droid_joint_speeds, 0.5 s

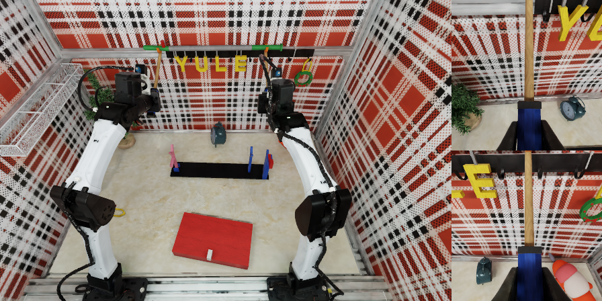R joints 11 107 114 -25 9 4, 554 -226 391, 95 2 -30, 2 -100 -1, 24. L joints -13 115 132 -43 -8 -4, 552 200 390, 90 -6 -42, -7 -100 0, 24. Camera -124 -61 882, 65 -1 -76, -1 -100 0

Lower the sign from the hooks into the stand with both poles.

[0.04, -0.20, -0.14, -0.06, 0.06, 0.00, 1.00, -0.02, -0.19, -0.16, -0.03, -0.01, 0.00, 1.00]
